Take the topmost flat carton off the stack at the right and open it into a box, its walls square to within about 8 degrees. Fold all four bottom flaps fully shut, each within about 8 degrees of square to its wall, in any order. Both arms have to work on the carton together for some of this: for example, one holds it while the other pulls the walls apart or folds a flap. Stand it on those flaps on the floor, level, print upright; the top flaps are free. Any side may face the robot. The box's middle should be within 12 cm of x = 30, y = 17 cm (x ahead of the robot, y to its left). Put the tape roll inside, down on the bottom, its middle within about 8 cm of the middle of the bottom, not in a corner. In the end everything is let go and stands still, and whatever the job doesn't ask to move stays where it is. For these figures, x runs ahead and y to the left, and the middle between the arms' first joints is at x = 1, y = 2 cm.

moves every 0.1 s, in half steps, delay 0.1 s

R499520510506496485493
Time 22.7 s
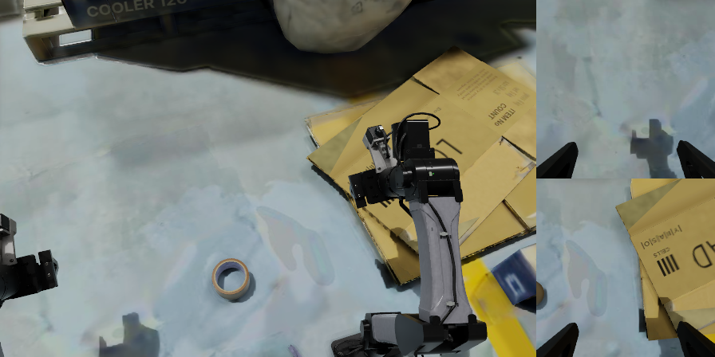C558 R557690366488589544596498529092 L385689316486587547595499530092

R496538520512490472493
R496552526518486460488
R502544536526486454491
R508532544533486451488
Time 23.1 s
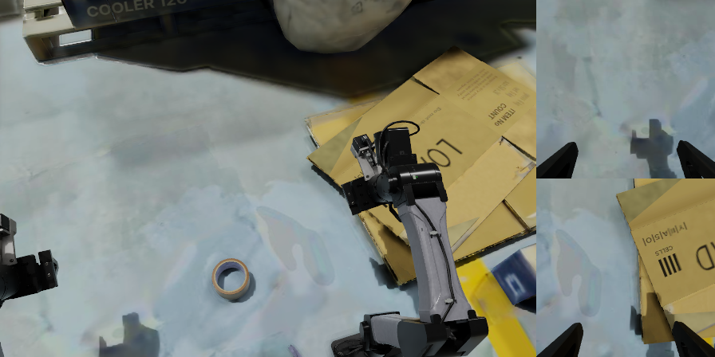C558 R554701367497590543592486537081 L385689316486587547595499530092

R511528549536486450491
R510528551536486448488
R510526551538486449491
R510524551538488449488
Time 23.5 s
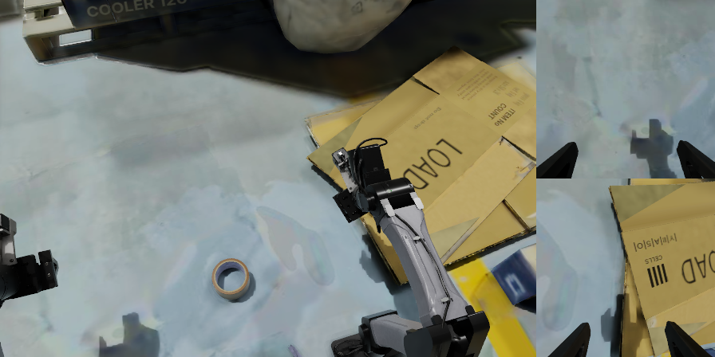C558 R554710371511586550583465543069 L385689316486587547595499530092

R509520553540488449491
R507516554540486449488
R507514552540486449491
R506512552540486449488
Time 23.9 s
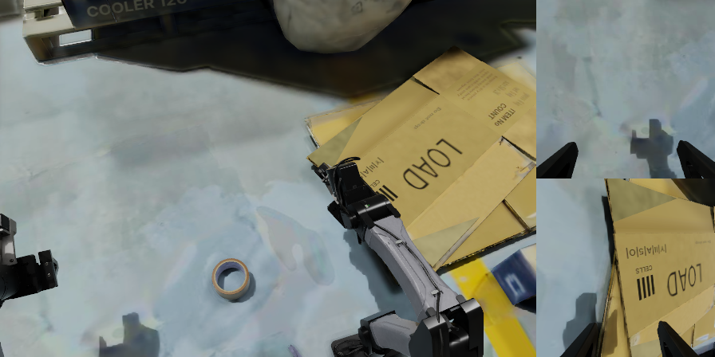C558 R553722376526575561564439547054 L385689316486587547595499530092

R503512553539488451491
R501512554539488451488
R499516554539488451491
R499520552537488453488
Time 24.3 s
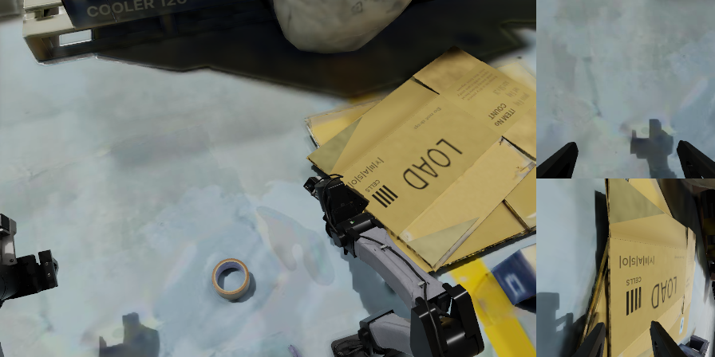C558 R553729381534561571545423545042 L385689316486587547595499530092

R497516551537488453491
R497510551537488459488
R497508547538490463492
R498506541535494473495
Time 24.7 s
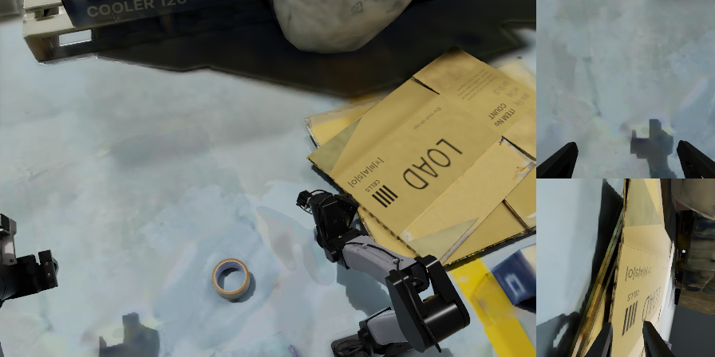C558 R553740385539547579521412542028 L385689316486587547595499530092

R500500535532496482500
R502492530528498490500
R504478522524502497500
R506482516521504500500
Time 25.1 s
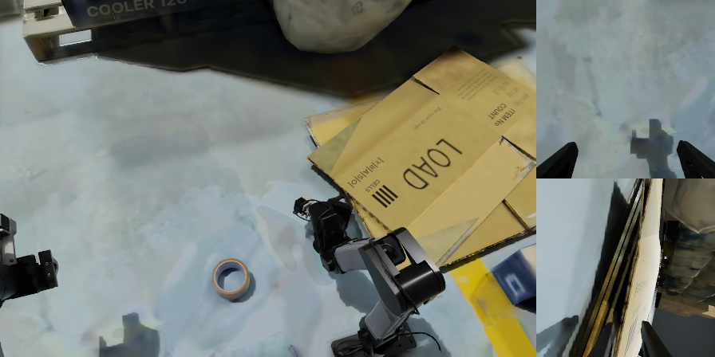C558 R551746389538537585509407536027 L385689316486587547595499530092

R509490511516506501500
R513504506511506499500
R516508503509506498500
R518506503508506500500
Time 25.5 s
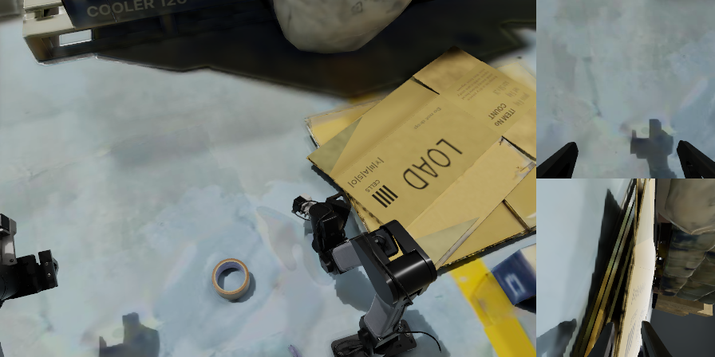C558 R551747391538533586509406532027 L385689316486587547595499530092

R516506503508506500500
R513506504506504500500
R512502503506504500500
R510498501506504500500
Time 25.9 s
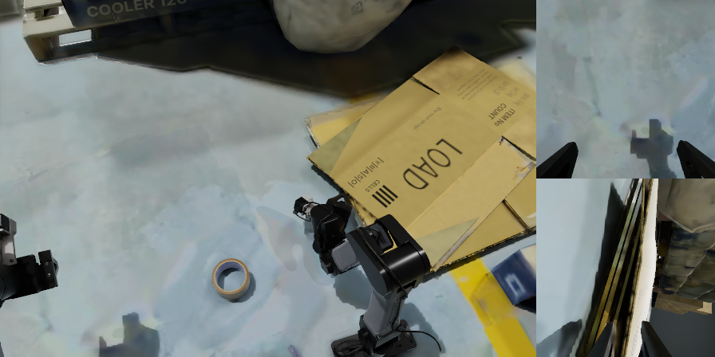C558 R552749391539532586509405531027 L385689316486587547595499530092

R508496500506504502500
R508496500
R509498498
R509498498
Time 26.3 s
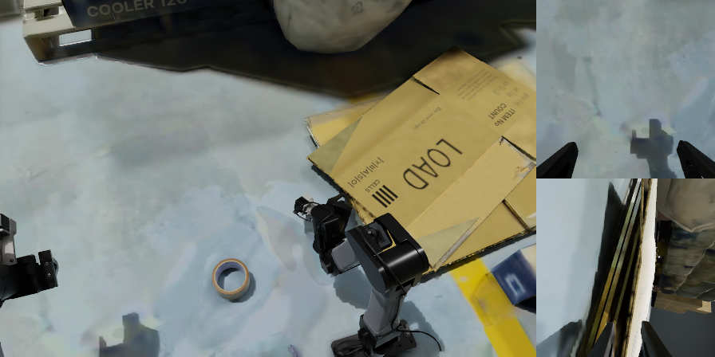C558 R552749392539532587509405530027 L385689316486587547595499530092

R507498498
R506498500
R504498499
R504498499
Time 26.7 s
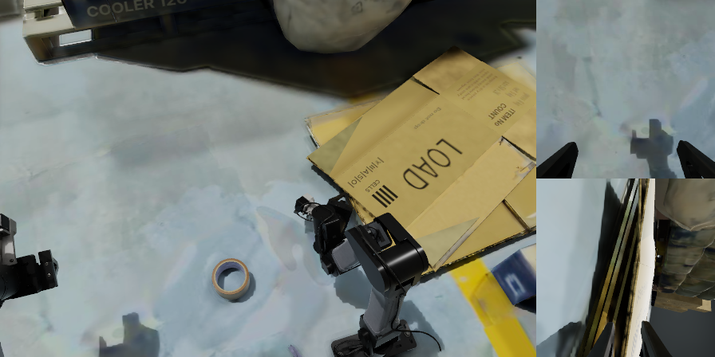C558 R553749392539531587510405529027 L385689316486587547595499530092

hold
hold
R507498511
R510496522
